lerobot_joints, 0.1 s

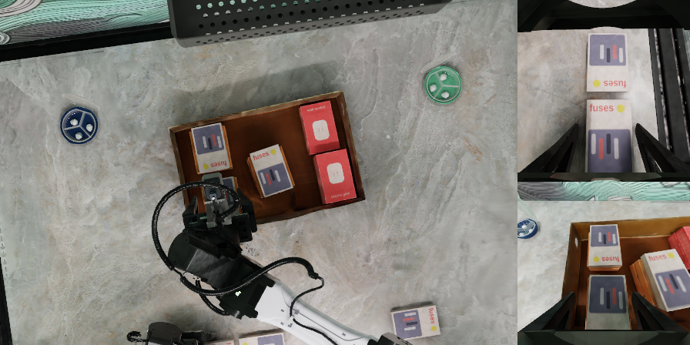R joints 54 138 118 -38 33 42, 419 109 90, 71 3 -70, 4 -100 -1, 77. L joints -21 61 20 -37 31 65, 119 162 18, -2 -55 -83, -100 0 2, 77. Camera 406 35 1273, 4 -1 -100, -14 -99 0
{"right_j1.pos": 53.8, "right_j2.pos": 137.6, "right_j3.pos": 118.1, "right_j4.pos": -38.1, "right_j5.pos": 33.5, "right_j6.pos": 41.8, "right_grip.pos": 83, "left_j1.pos": -21.2, "left_j2.pos": 61.1, "left_j3.pos": 19.9, "left_j4.pos": -36.7, "left_j5.pos": 31.2, "left_j6.pos": 64.7, "left_grip.pos": 83}

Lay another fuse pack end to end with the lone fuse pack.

{"right_j1.pos": 53.8, "right_j2.pos": 138.0, "right_j3.pos": 117.9, "right_j4.pos": -38.9, "right_j5.pos": 33.4, "right_j6.pos": 41.8, "right_grip.pos": 84, "left_j1.pos": -20.9, "left_j2.pos": 60.7, "left_j3.pos": 19.5, "left_j4.pos": -36.8, "left_j5.pos": 31.0, "left_j6.pos": 65.4, "left_grip.pos": 85}
